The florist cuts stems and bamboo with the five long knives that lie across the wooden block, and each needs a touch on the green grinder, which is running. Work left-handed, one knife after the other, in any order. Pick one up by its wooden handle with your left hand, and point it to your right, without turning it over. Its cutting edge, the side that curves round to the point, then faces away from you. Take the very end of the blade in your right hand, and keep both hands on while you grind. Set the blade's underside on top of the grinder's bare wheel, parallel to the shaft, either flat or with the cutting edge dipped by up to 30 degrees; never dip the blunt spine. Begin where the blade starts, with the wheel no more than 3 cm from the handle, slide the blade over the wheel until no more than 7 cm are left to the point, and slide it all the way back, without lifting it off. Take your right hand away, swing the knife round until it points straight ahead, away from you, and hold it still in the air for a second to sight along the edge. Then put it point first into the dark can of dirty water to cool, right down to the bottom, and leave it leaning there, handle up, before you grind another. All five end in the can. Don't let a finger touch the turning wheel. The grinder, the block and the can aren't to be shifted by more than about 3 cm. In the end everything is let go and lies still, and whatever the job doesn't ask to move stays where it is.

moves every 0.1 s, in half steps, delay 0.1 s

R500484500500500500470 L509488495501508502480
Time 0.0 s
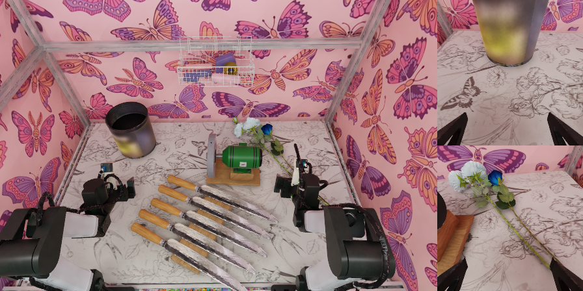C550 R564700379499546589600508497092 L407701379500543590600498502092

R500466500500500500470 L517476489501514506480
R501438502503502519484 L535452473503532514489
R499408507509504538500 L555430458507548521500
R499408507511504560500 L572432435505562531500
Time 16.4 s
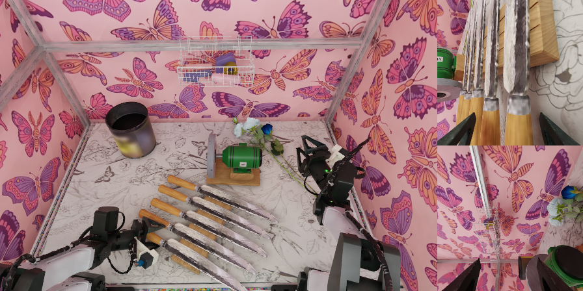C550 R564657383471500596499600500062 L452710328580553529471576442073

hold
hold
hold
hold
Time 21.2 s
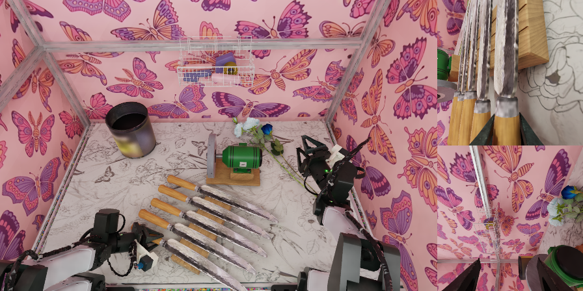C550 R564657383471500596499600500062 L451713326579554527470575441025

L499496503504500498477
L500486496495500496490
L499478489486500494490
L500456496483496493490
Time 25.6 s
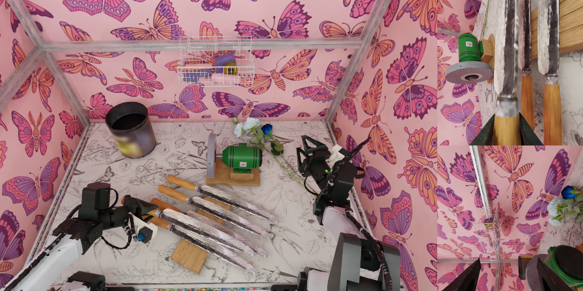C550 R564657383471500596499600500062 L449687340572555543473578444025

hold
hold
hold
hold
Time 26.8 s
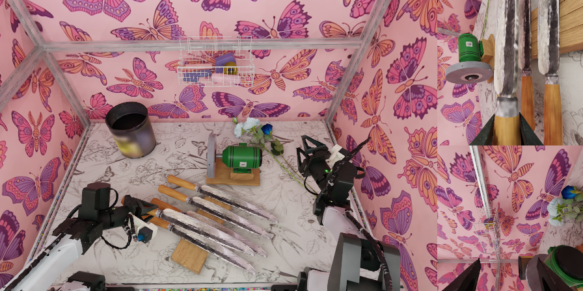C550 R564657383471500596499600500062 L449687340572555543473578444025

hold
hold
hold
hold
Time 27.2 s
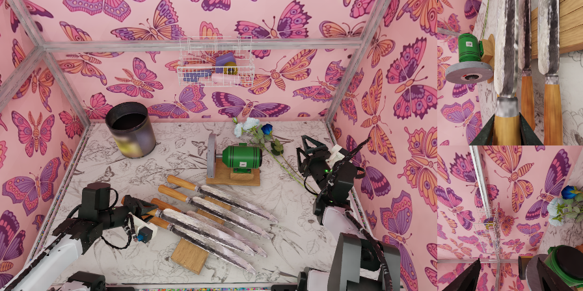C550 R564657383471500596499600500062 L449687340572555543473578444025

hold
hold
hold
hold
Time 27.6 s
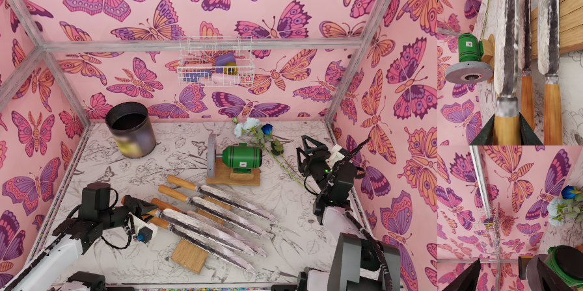C550 R564657383471500596499600500062 L449687340572555543473578444025

hold
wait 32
L502486508497500495490
L507474517494500492490
L511446544488498486490
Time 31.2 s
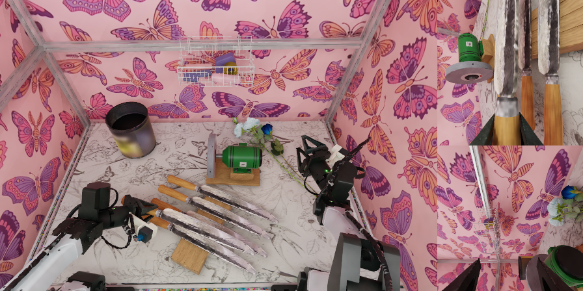C550 R564657383471500596499600500062 L450687341572555542473578444025

L514426562483498480490
L518412592483492475490
L522408608483490473490
L531420621485484476490
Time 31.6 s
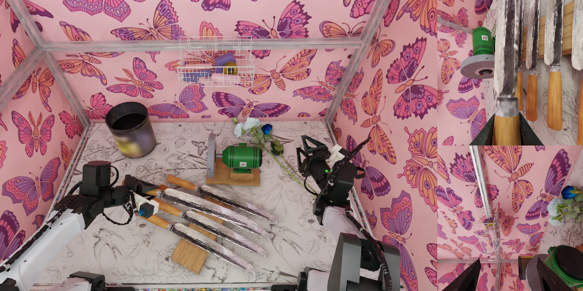C550 R564657383471500596499600500062 L451677351572554543478577440025

L537430632489480479490
L539442640493472486490
L538450647496466493490
L535458646496462502490
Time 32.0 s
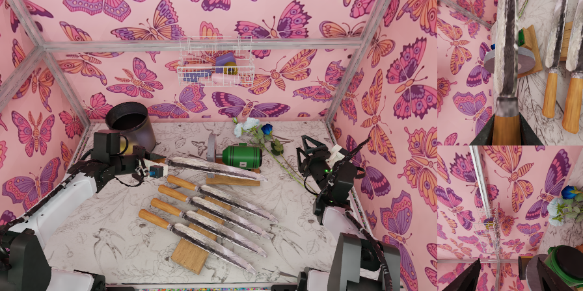C550 R564657383471500596499600500062 L457666375572551546491573433025

L534464644499460507490
L554474625502466512490
L574486604503474514490
L583496565506484511490
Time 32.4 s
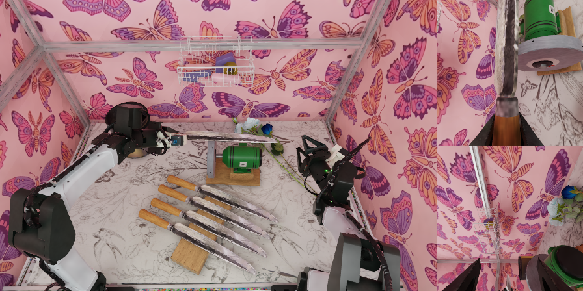C550 R564657383471500596499600500062 L466661397563555555498572431025

L580496537509492504490
L557494513512496501490
L543486509512498498490
L523474515515496494490
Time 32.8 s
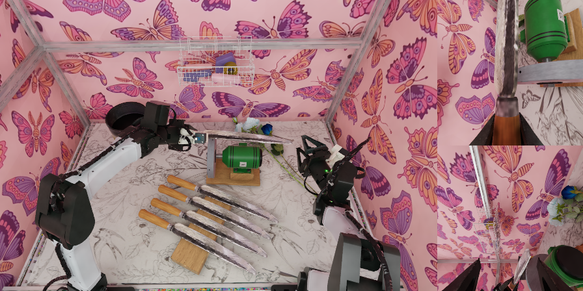C550 R564657383471500596499600500062 L480665400560559554493571430025

L512470519515494494490
L505468522515494494490
L503468523515494494490
L505468522517494493490
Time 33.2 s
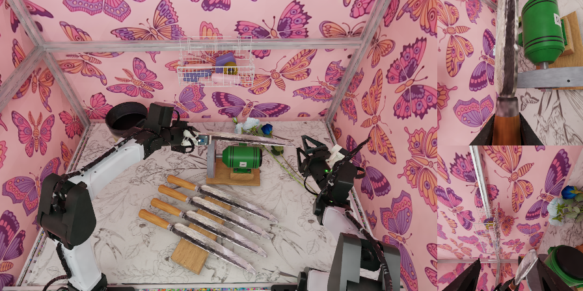C550 R564657383471500596499600500062 L481666399560559553493570429025

L505468522517494493490
L505468522515496494490
L504474516513498495490
L504480512509498495490
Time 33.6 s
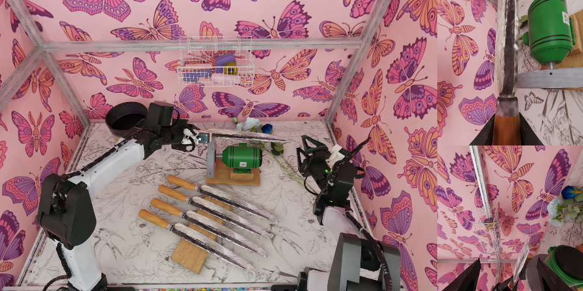C550 R564657383471500596499600500062 L481664401560557556495573432025

L504486507505500497490
L502492504
L500496500
hold
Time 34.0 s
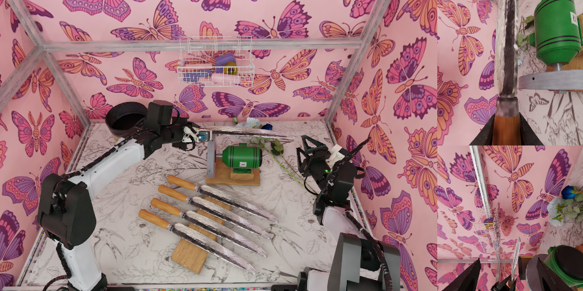C550 R564657383471500596499600500062 L482662402560554559496575434025

hold
hold
hold
hold
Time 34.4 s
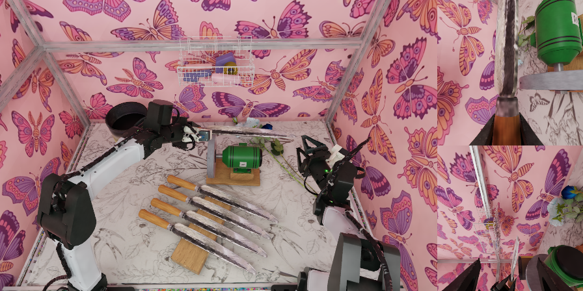C550 R564657383471500596499600500062 L482662402560554559497575434025

hold
hold
hold
hold
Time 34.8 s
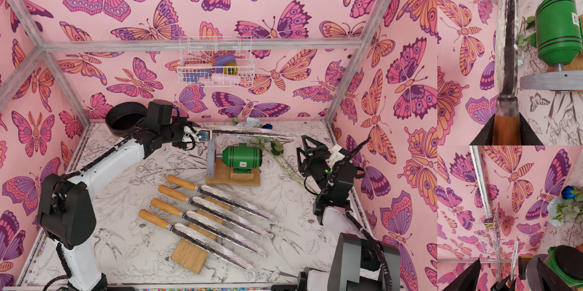C550 R564657383471500596499600500062 L482661402560554559497576435025

hold
hold
hold
hold
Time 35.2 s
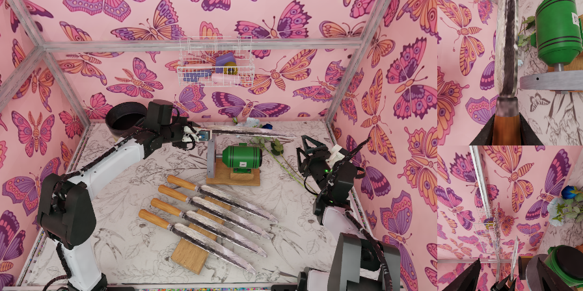C550 R564657383471500596499600500062 L482661402560554559497576435025

hold
hold
hold
hold
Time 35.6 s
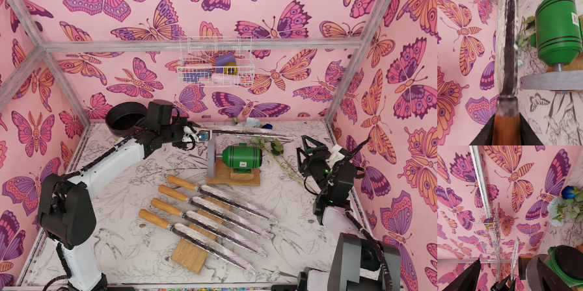C550 R564657383471500596499600500062 L482662402561554559497575434025

hold
hold
hold
hold
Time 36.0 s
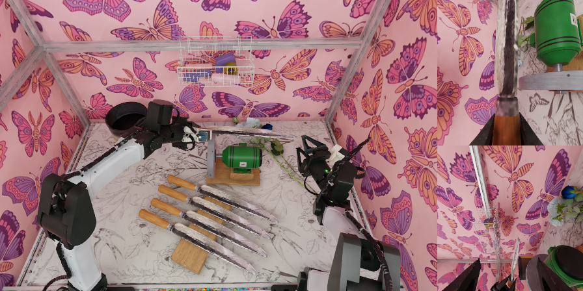C550 R564657383471500596499600500062 L482662402561554558496575434025

hold
hold
hold
hold
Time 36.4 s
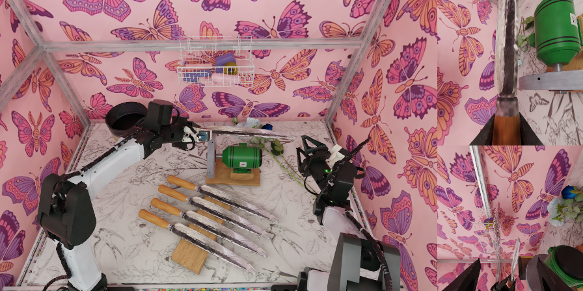C550 R564657383471500596499600500062 L482662402561554558496575434025

hold
hold
hold
hold
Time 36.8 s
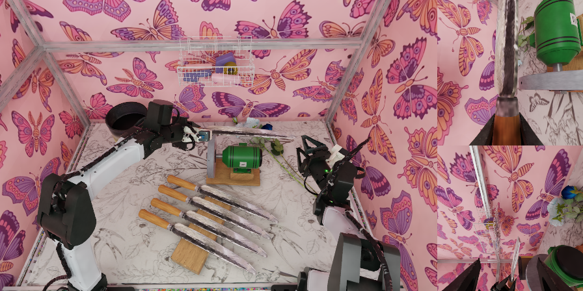C550 R564657383471500596499600500062 L482662402561554558496575434025

hold
hold
hold
hold
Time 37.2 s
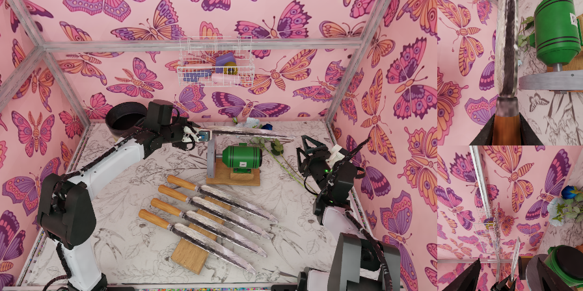C550 R564657383471500596499600500062 L482662402561554558496575434025

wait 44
R497506511497500499500
R494510519
R490514537494498501500
R484514551492496502500
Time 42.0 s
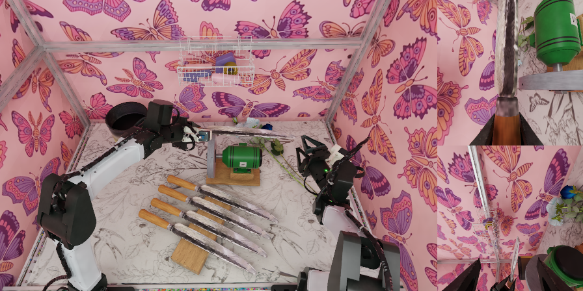C550 R564658384470501595499600499062 L482662402561554558496575434025

R481506559
R482504561
R486506552
R491504543
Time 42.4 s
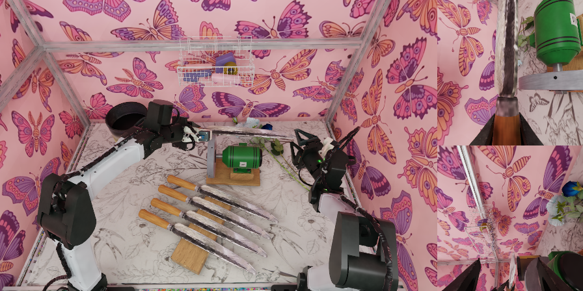C550 R560659393467504594499600496062 L482662402561554558496575434025

R499498528
R499496516
R500496509
R499496507
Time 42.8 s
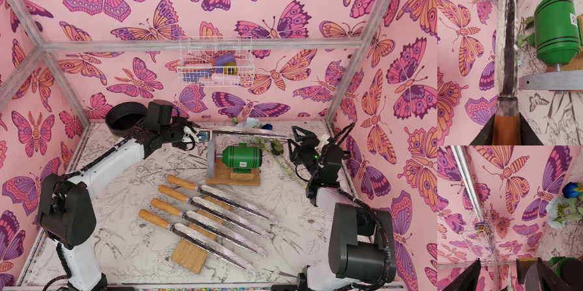C550 R560660396468505595498600495062 L482662402561554558496575434025

R499496507503502501460
R499496507503502501460
R501496506503502501460
R500494504501502502477
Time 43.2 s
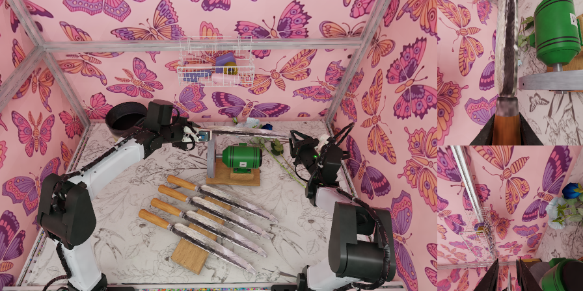C550 R559661397469504595499600495017 L482662402561554558496575434025

R501494502500500500490
R501494502
R501494502
R500496500
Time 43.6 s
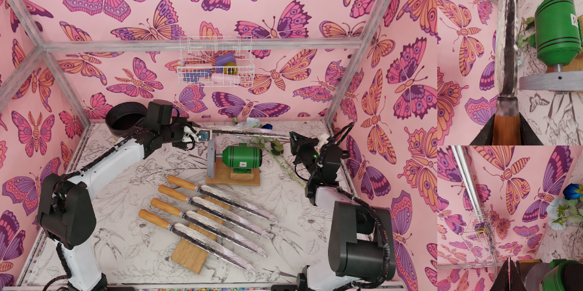C550 R560660397469504595499600495002 L482662402561554558497575434025

R502510504494500501498 L500516504494500501490
R501522506487500500498 L500530509489500501490
R501540511478502500498 L502548512479500499490
R502558512470502500498 L503566514470500500490
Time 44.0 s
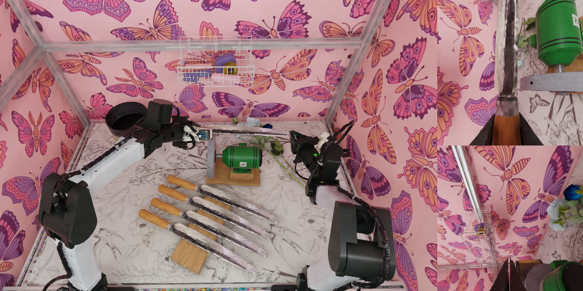C550 R560660398469505595500600494002 L482662403562554558497574433025

R501566511466500500498 L501572511469500500490
R498566510467500501498 L499570507470500502490
R497548504476500501498 L497550499477500503490
R496534500483500502498 L496532497486500503490
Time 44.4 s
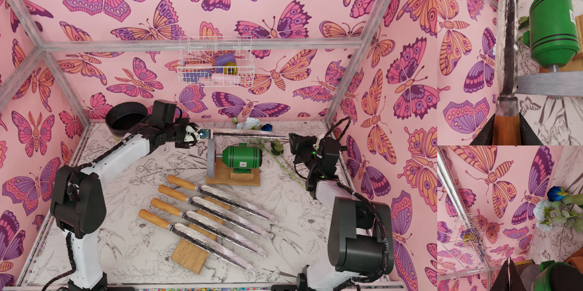C550 R561666400470517594501598482002 L483670405563559550498566425025

R496522497490500503498 L497520495490500503490
R498516496492500502498 L495514496495500503490
R498514496494500501498 L498514496
R498514496494500501498 L498514496
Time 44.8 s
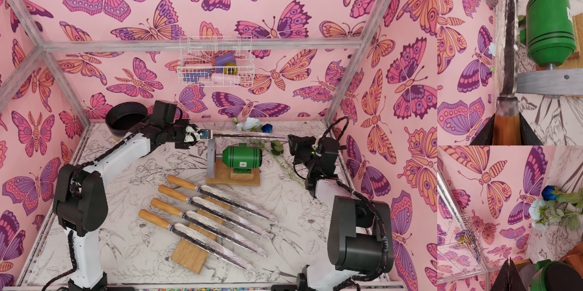C550 R560668400470520593501598479002 L483672405563561548498563423025

R499512498 L498512496
R499510498 L497510499
R499506498 L498508501
R500504500 L500504500
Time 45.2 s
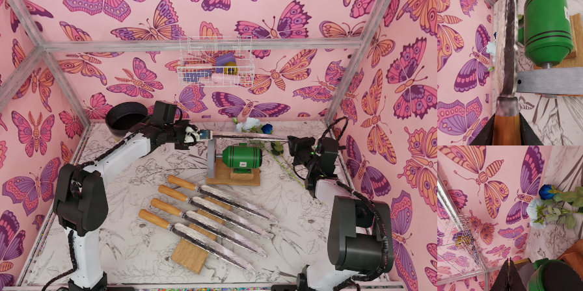C550 R560669400470522593501597477002 L483673405562562547498562421025

hold
hold
hold
hold
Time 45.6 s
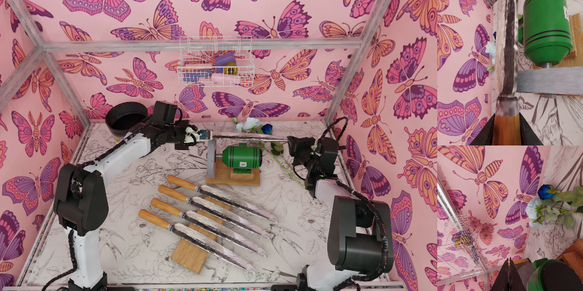C550 R560669400470523593501597477002 L482673405562562547498561421025

hold
hold
hold
hold
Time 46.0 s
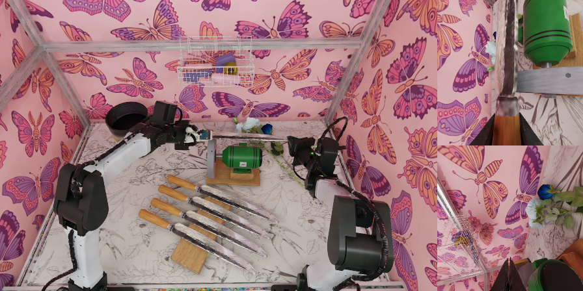C550 R560670400470523593501597476002 L482673405562563547498561421025

hold
hold
hold
hold
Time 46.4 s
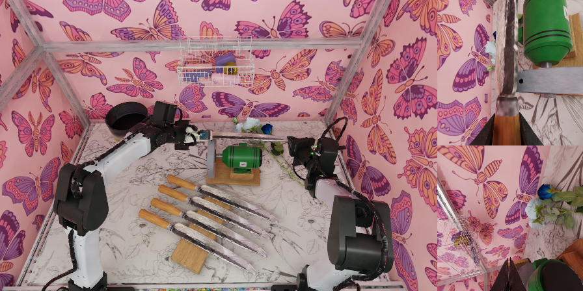C550 R560670400470523593500597476002 L482674405562563547498561421025

hold
hold
hold
hold
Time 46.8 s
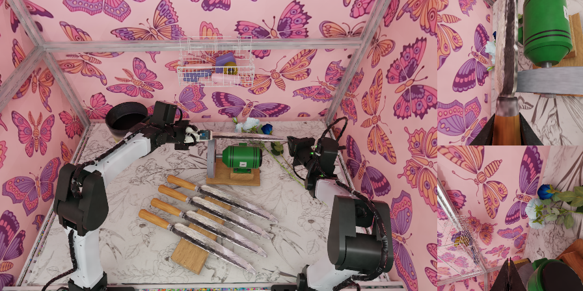C550 R560670400470523593500597476002 L482674405562563547498561421025

hold
hold
hold
hold
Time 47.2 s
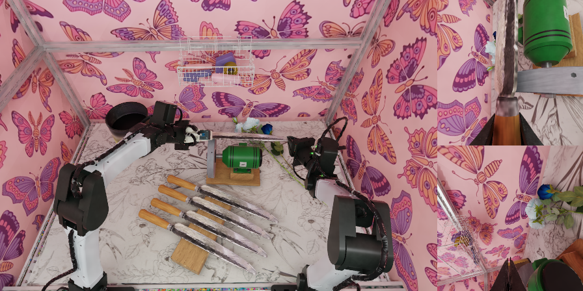C550 R560670400470523593500597476002 L482674405562563547498561421025

hold
hold
hold
hold
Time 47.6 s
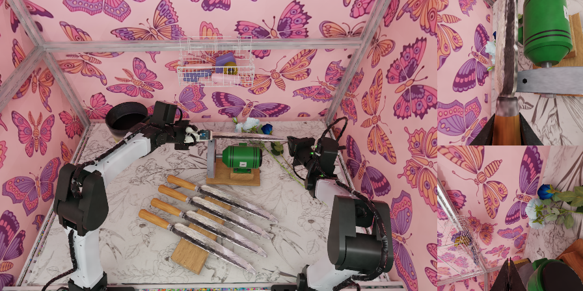C550 R560670400470523593500597476002 L482673405562563547498561421025

hold
hold
hold
hold
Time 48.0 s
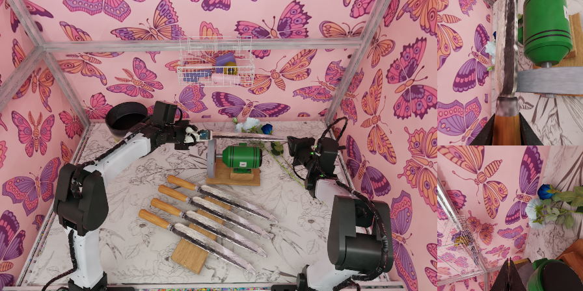C550 R560670400470523593500597476002 L482673405562563547498561421025

hold
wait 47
R498524492490500498498 L496526497493500499490
R499546485482502496498 L494550492487500498490
R498548483478502493498 L492566488483500498490
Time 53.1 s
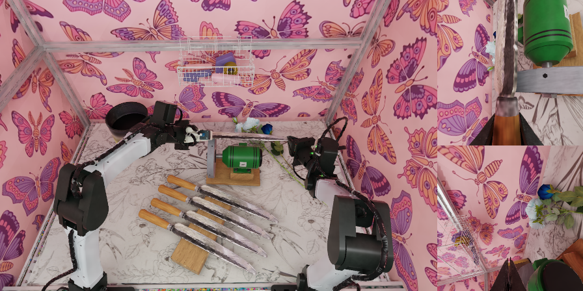C550 R560670400470523593500597476002 L482673405562563547498562421025

R499550480475502491498 L493578481478500498490
R492532484482502491498 L489558488485500497490
R485522488484502490498 L483548489487500496490
R464530487483502493498 L460550484486500498490
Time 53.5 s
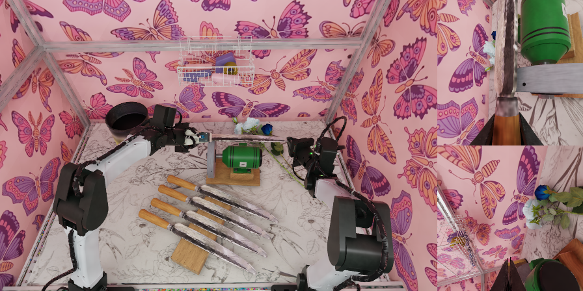C550 R560671400471525592503597475002 L482676405564562546499561421025

R444538488482500496498 L440552479482500500490
R418546486480500497498 L411556472479498504490
R401552486481500498498 L392558466476498506490
R392552486481500498498 L381560462474498507490
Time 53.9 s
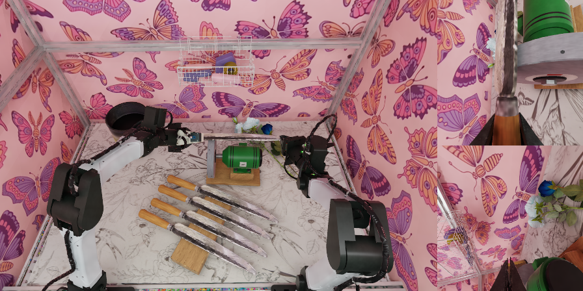C550 R554669401473525593505597476003 L476677406566559548500563422025

R388552488483500498498 L378562460470498507490
R388554493484500499498 L379558462471498506490
R387554495486498498498 L378552464473498505490
R385552496485498497498 L376550465473498505490
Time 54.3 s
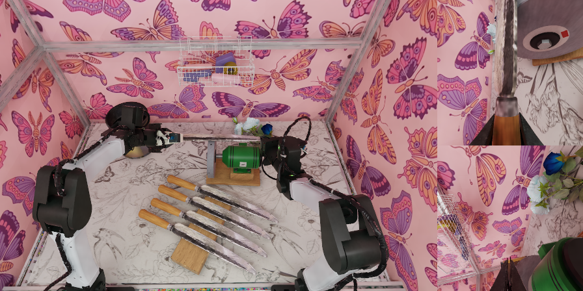C550 R534670401473525593505597475003 L457678406565559548500563422025

R386554494485498497498 L377546467473498505490
R388554493486498494498 L379550466471498504490
R393554493485498492498 L381552467471498504490
R409552493486498491498 L398552472471498504490
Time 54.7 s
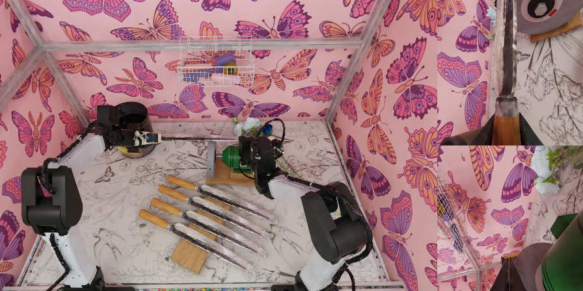C550 R515672402472524593503597475003 L438678406563561548499562422025

R427550493486500489498 L415552474471500501490
R452548494487500493498 L440542475471500506490
R468546494487500498498 L455534474471500508490
R494550492488500502498 L484516477475500513490
